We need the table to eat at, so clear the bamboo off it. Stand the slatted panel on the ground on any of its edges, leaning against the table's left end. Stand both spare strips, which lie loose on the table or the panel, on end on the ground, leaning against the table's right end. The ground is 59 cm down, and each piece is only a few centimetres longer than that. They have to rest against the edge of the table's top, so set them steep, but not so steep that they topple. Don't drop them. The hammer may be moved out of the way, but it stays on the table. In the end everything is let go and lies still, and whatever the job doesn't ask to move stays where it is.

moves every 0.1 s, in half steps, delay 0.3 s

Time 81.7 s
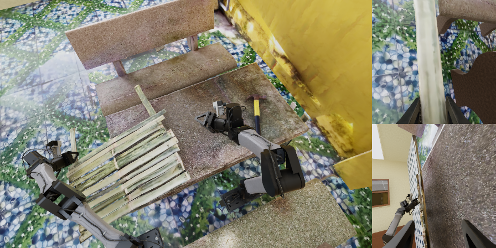C563 R518705360420545539549587501064 L349756334518576563588459524034

R491482496511494507500 L481526457497512512490
R492484498509494506500 L481528457497512512490
R493486496509494506500 L481528457497512512490
R493488496507494506500 L481528457495512511490
R492488498507496504500 L480528456495512513490
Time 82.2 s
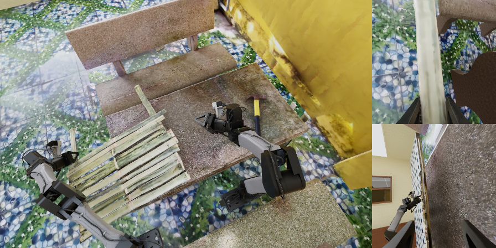C563 R517703359418543538547588504064 L349756334518576563588459524034

R494488499507496504500 L480528456497512514490
R494488499507496504500 L481526457497512512490
R494488499507496504500 L481526457497512512490
R494488499507496504500 L481528457497512512490
R487492495507494506500 L481528457497512512490
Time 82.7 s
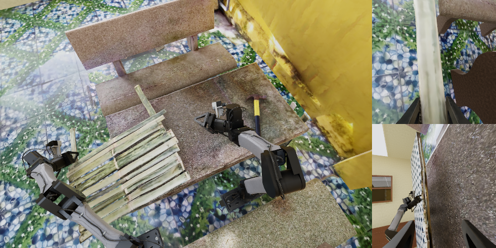C563 R517703359417542537547588504064 L349756334518576563588459524034

R478496489506494508500 L481526457497512512490
R460506478504494511500 L481528457495512511490
R445514471501494513500 L480528456495512513490
R436518468500494516500 L480528456497512514490
R434524474500498516500 L481526457497512512490
R433528480500502516500 L481526457497512512490
R432524482502502519500 L481526457497512512490
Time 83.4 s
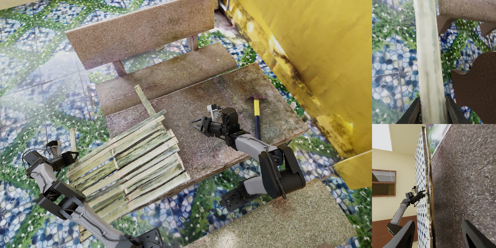C563 R508704352412536531541591509064 L349756334518576563588459524034

R435518487504504517500 L481528457497512512490
R440512492506506518500 L481528457497512512490
R448508496507510514500 L481528457497512512490
R453506499506510510500 L481528457497512512490
R461508501504512507500 L481528457497512514490
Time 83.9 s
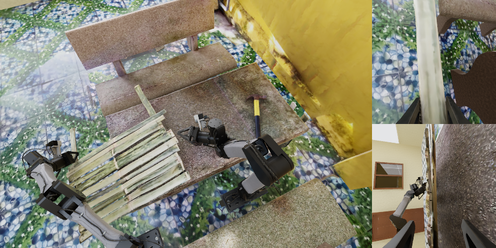C563 R495711344408530525533594508064 L349756334518576563588459524034

R466510504503512505500 L481528457495510511490
R473512510503512503500 L481528457495512511490
R478510513504512501500 L481528457497512512490
R482506514504512501500 L481526457497512512490
R480504514503510503500 L481526457497512512490
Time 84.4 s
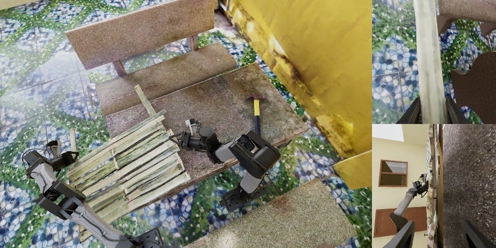C563 R486713339406526524529595510064 L349756334518576563588459524034

R480504516503510503500 L481528457497512512490
R482506516503510503500 L481528457497512512490
R481502518503508503500 L481528457497512512490
R481500518503508503500 L481528457495512511490
R484500517503508503500 L481528457497512512490
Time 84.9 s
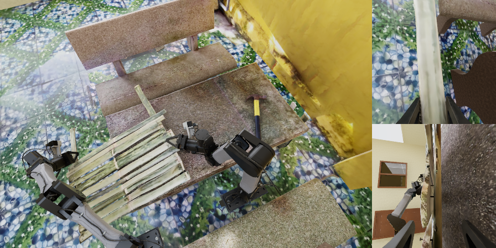C563 R482715337407526525529595509064 L349756334518576563588459524034

R486500517503508503500 L485526459497512512490
R490498516503506503460 L488526464497512512490
R492498519503506503460 L488524464497514512490
R492496519503506503460 L490524465497514512490
R494506517502506499475 L491524467497514512490
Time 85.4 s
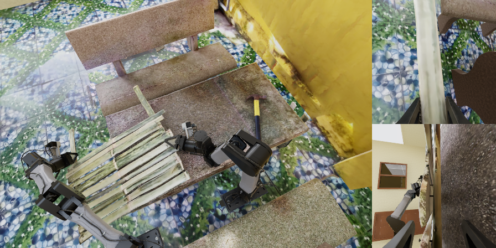C563 R481715337407526526530595509055 L348756333518576562588460525034

R496510518500506498480 L491524467497514512490
R496510518500506498480 L491524467497514512490
R496510518500506498480 L491524467497514512490
R496510518500506498490 L491524467497514512490
R496510518500506498490 L491524467497514512490
R496508516500506498490 L491524467497514512490
R496508516500506498490 L491524467497514512490
R496508516500506498490 L491524467497514512490
R496510516500506498490 L491524467497514512490
R496508518500506498490 L491524467497514512490
R496508516500506498490 L491524467497514512490
R498508516500506498490 L493524470497514512490
R499506514502508499490 L494524472499514512490
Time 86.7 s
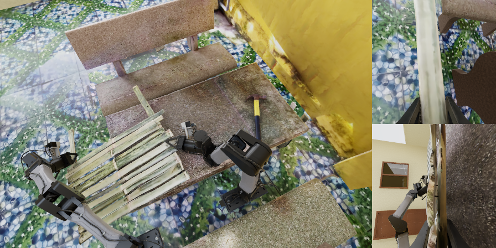C563 R480714337407524526527596510022 L347756332517577562588460525034

R499506514502508499490 L496522472500514510490
R499506514502508499490 L498516481500512508490
R499506514502508499490 L499510487499508506490
R499506514502508499490 L497506493499504504490
R499506514502508499490 L498500500500500500490
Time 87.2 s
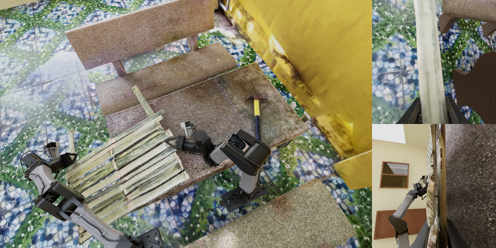C563 R480714337406524526527596510022 L347756332517576562588460525034

R501506515503508497490 L498500500500500500537
R501506515503508497490 L499502498500500502537
R501506515503508497490 L499502498500500500530
R501506515503508497490 L505498503
R501506515503508497490 L511498505501500494500
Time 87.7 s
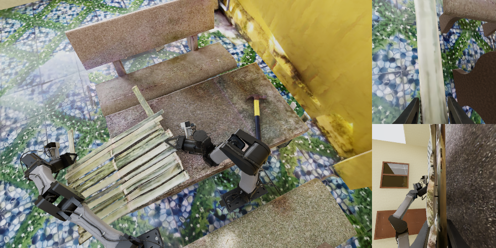C563 R480714337406524526527596510022 L346756331515577561589462526068

R501506515503508497490 L515498508502502492500
R501506515503508497490 L515496508502502492500
R501506515503508497490 L515496508502502492500
R499500512503508495490 L514484501502500492500
R496494509504508493490 L514472495502500492500
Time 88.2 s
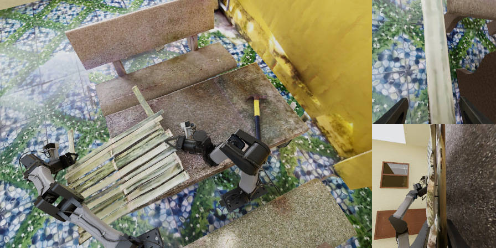C563 R480714337406524526527596510022 L345757330514578561589464526069

R491482502507508489490 L509448480502500490500
R489468495510508484490 L504420464502500492500
R495472497508508485490 L503414472504500493500
R492460492511506480490 L502384455506496493500
R485448484512504476490 L501362443507494496500
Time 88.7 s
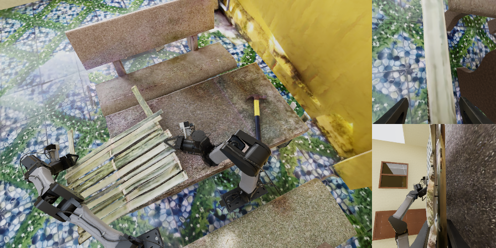C563 R478713336407526526529595510022 L344759328514579560589464526069

R483442477514504475490 L501360433508492494500
R483444475514504475490 L493366433509488496500
R487448476512502476490 L499384434509488496500
R484452474511500478490 L511404435508488492500
R482456471511500478490 L510408439508488492500
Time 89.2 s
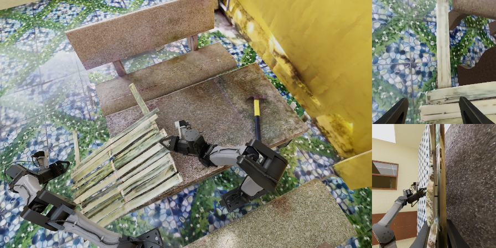C563 R474705333412535531541590515022 L340747315510579560588465532069

R481460469511500480490 L506406440510486494500
R491472475508498485490 L509414463509492496500
R491476475508498485490 L509412461511490496500
R486478472508498483490 L510410459511490496500
R475476465508498481490 L511406445510488494500
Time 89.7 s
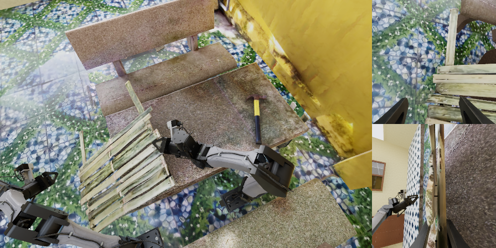C563 R468697329418544535553582520022 L336738299504580560584464541069

R484482474506496485490 L509412463511492496500
R479490475506496485490 L510412457510490494500
R472494471506496483490 L517414455510490492500
R460496462507494481490 L520412443511488490500
R474498471506494485490 L525420463510492492500
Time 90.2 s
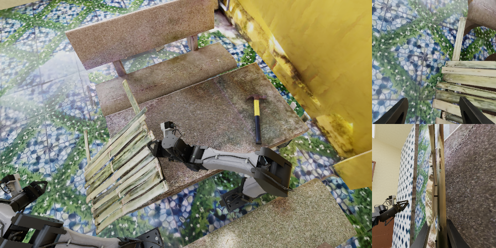C563 R464693325423550540561576523022 L332731287497580561581466548069

R472498471506496483490 L522416458510490492500
R465496465509496480490 L522414458510490492500
R469496468508496481490 L525422473511492490500
R467500467508496481490 L525424481512494493500
R469500468509496480490 L524424487512496495500
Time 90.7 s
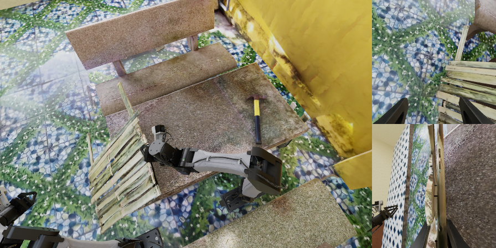C563 R456693320428555542568569526022 L329725274492580560576466556069

R463504467510498476490 L524426502512498495500
R461512466510498476490 L524428510513500497500
R466512469512498476490 L525428518513502497500
R471512475511500478490 L522428520513502499500
R474506479513500478490 L522428520513502499500
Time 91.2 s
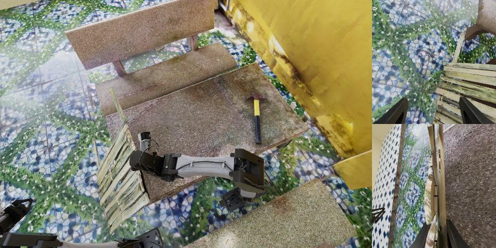C563 R445696312436563544577557530022 L329724267491580559572465559069

R475502482513502478490 L522428520513502499500
R476498488512502482490 L520428519513500499500
R480492491511504486490 L520428519513500499500
R482486498510506492490 L520428519513500499500
R482478500511506496490 L520428519513500499500
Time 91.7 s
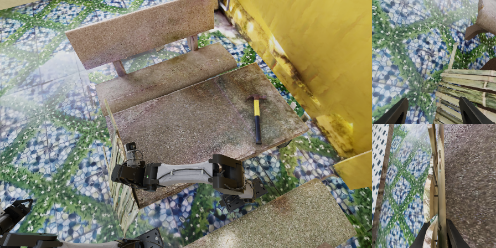C563 R436703305443569545582545535022 L329724267491580559572464559069

R481472504510506500490 L520428519513500499500
R478466507509508504490 L518436519513500499500
R482454514508508508490 L515454516511500498500
R480444516507510512490 L510480511507500496500
R478442515505508514490 L506498508503500495500
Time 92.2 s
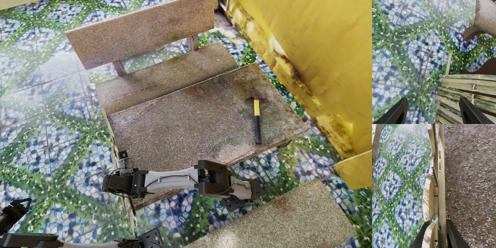C563 R431712299450574546586534539022 L330717268490579561573464558069

R474442512505508514490 L505502505503498495500
R476440515504508517490 L503500507
R474438514504508519490 L503500505
R472434514501508521490 L503502507
R470434514501508521490 L503502505
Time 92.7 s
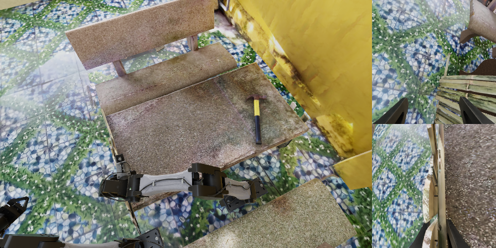C563 R429715298453574548587529539022 L331715268491577563573463557069

R468432513501508523490 L503502505
R468426513500508525490 L501502504
R470422514500508525490 L503502507
R470418515500508527490 L503502507
R472416516500508527490 L503502507
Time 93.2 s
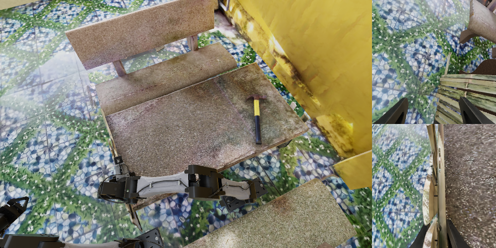C563 R429717298456575549588526540022 L331715268491577563573463557069

R472416516499508529490 L501502504
R472416516499508529490 L501502504
R472416516499508529490 L501502504
R472416516499508529490 L501502504
R472416516499508529490 L503502505
R472416514500508527490 L501502504
R471418510500506527490 L501502504
R471422510500506527490
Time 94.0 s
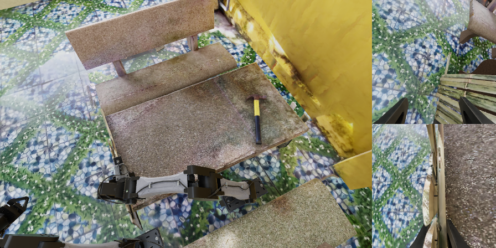C563 R428718297456576549588525540022 L331715268491577563573462557069

R471424512501508529490
R471426512501508529490
R471426512501508529490
R471424512501508529490
R469426511501508529490
R469428511502508527490
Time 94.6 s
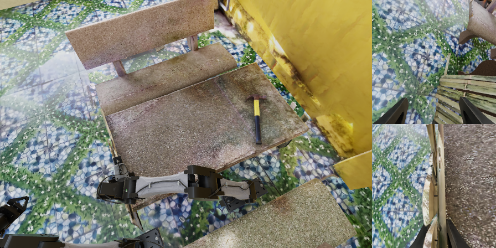C563 R429717297457576548588525540022 L331714269491577563572462557069

R463430508502508527490
R459432507502508527490
R454438505502508527490
R450444505501510529490
R446446504501510529490
R446448504501510529490
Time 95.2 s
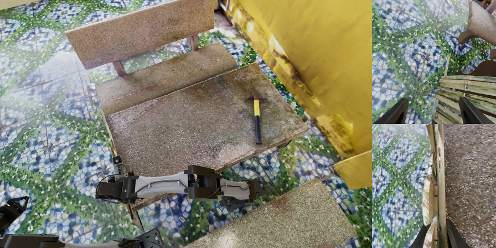C563 R428717297458577548589524540022 L331714269491577563572461557069

R447450500499510529490
R447452498500510527490
R449450496502508527490
R448446494502508527490
R448444492502508527490
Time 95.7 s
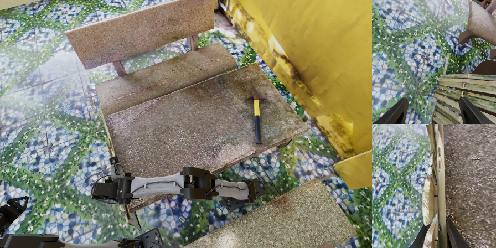C563 R425718297459577549589524538022 L331714269491577563572461557069

R447442490502508527490
R449444490501508529490
R452446493501508529490
R456454496502508527490
R457462498502508525490
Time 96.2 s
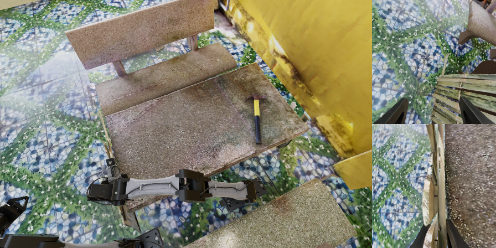C563 R421721296460578549590522537022 L331714269491577563572461557069

R459470499501508523490
R462476497501508523490
R462478497501508523490
R462478495501506523490
R460478495501506523490
